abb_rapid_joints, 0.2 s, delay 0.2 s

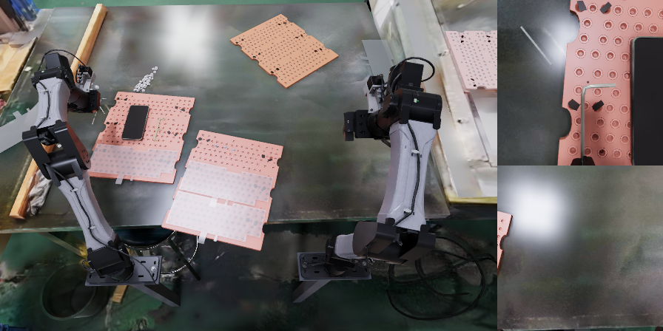R joints -14 76 99 -85 -5 -12, 273 -358 307, 47 -1 -88, -1 -100 0, 92. L joints 19 132 127 -62 10 19, 521 462 125, 41 -3 -91, -4 -100 1, 2. Camera -194 -45 932, 51 -2 -86, -2 -100 1
T_ROB_R: MoveAbsJ [-13.5,76.4,98.8,-84.5,-4.9,-11.6], vmax, fine, tool0;
T_ROB_R: g_MoveTo 92.0;
T_ROB_L: MoveAbsJ [19.3,132.0,127.1,-61.5,9.9,18.9], vmax, fine, tool0;
T_ROB_L: g_MoveTo 2.1;

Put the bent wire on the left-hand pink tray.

T_ROB_L: MoveAbsJ [15.8,137.5,131.1,-61.0,7.1,15.2], vmax, fine, tool0;
T_ROB_L: g_MoveTo 0.0;
